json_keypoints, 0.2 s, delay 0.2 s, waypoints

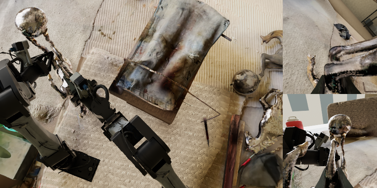R 253 304 248, 41 91 6, 91 -40 -8, 19. L 328 443 156, 93 -10 -36, 16 -77 62, 31. Camera 24 -43 1229, 25 9 -96, 35 -94 0
{"right": {"points": [204.4, 194.7, 241.3, 235.5, 311.9, 250.0, 271.4, 296.0, 247.0]}, "left": {"points": [216.8, 454.8, 198.9, 332.1, 423.0, 171.8, 324.1, 462.1, 139.9]}}

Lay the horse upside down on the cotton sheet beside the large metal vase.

{"right": {"points": [204.4, 194.7, 241.3, 244.3, 308.0, 249.2, 262.5, 299.9, 247.7]}, "left": {"points": [216.8, 454.8, 198.9, 329.7, 434.9, 162.1, 326.5, 450.2, 149.6]}}
